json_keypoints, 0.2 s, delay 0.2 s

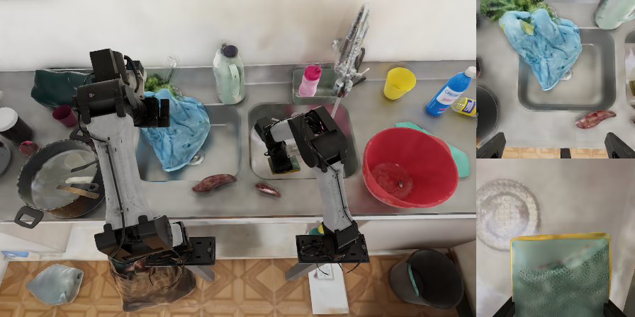R 338 -124 53, 6 -29 -96, -99 -17 -1, 65. L 280 278 457, 50 1 -87, 0 -100 -1, 95. Camera -152 44 1037, 47 1 -89, -2 -100 -2
{"right": {"points": [330.8, -89.2, 167.9, 379.7, -116.7, 53.7, 296.2, -130.8, 52.8]}, "left": {"points": [220.2, 276.2, 561.1, 280.1, 220.3, 456.3, 279.6, 334.9, 457.6]}}

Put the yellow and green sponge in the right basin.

{"right": {"points": [323.9, -89.8, 142.0, 364.4, -121.4, 26.7, 287.6, -132.7, 29.0]}, "left": {"points": [220.1, 276.2, 561.1, 280.1, 220.3, 456.4, 279.6, 334.9, 457.7]}}
